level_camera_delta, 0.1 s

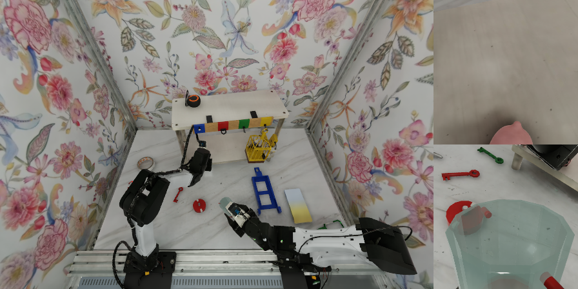R 51 752 274, -59 39 70, 69 -21 70, 52. L -75 798 566, 11 58 81, 99 0 -14, 29. Camera 878, -1 77 64, 100 1 0

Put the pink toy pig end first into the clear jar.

R500500500500500500460 L500500500500500500493
